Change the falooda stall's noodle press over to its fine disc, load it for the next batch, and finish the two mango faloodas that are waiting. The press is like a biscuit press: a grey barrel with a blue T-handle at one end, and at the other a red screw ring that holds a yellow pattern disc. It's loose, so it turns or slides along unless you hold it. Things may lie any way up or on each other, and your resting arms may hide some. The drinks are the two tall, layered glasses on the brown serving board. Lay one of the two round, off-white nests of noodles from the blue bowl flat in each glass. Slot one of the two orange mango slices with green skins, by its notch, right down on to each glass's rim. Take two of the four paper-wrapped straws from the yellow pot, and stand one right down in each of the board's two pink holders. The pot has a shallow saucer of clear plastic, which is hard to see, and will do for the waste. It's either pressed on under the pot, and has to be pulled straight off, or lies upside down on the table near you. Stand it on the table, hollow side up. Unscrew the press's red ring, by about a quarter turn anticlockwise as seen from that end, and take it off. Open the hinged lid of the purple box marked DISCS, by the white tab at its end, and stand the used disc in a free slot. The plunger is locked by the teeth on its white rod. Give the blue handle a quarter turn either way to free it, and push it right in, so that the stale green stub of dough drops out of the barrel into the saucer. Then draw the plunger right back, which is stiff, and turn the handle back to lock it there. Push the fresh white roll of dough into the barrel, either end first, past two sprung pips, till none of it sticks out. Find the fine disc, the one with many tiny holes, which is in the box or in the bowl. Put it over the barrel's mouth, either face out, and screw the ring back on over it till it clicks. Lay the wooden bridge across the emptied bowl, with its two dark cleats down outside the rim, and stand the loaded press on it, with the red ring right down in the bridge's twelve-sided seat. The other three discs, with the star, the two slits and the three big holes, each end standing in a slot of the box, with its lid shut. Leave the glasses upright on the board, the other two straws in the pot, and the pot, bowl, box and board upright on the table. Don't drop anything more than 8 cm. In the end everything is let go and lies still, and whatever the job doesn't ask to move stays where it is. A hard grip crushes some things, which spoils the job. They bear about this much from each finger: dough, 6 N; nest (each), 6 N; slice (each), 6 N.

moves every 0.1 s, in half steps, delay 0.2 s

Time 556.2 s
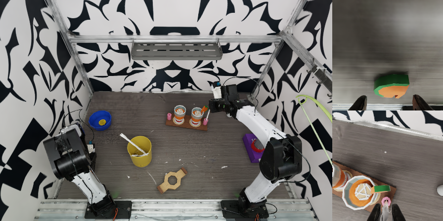C551 R566676404483570569597501524024 L407720325501592461600500505052

R503498475493500497500 L501510496
R508480458493500497500 L501506496
R511462446496500499500 L504506495
R512448442 L504506495
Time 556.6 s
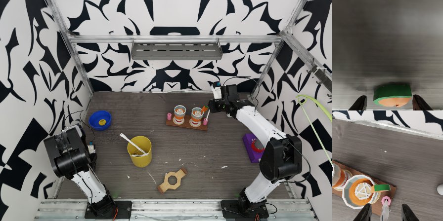C551 R567676403483571568597501524035 L407722325501592461600500505052

R511460452498500499500 L504506495
R509478463496500499500
R505498478494500498500
R503506486493500497500
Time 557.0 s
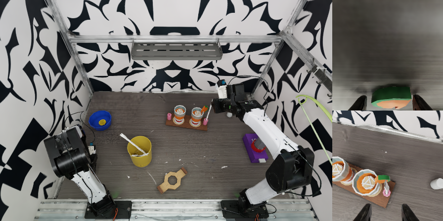C551 R568666396482568571597501524035 L408722324502592460600500505052

R501510492493500497500
R503510493494500498500
R502508494
R501508496
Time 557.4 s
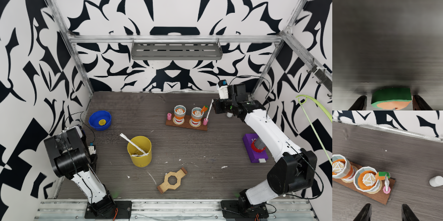C551 R568665394482569570597501524035 L408723324501592460600500504052

R501506496
R501506498
hold
hold
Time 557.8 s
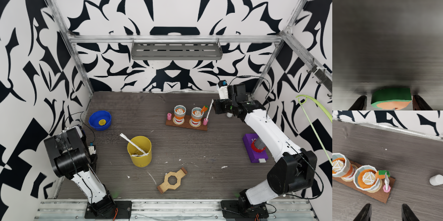C551 R568666394483570569597501524035 L408723324501592460600500504052

hold
hold
L500498500500500500484
L500498500500500500484
L500498500500500500491
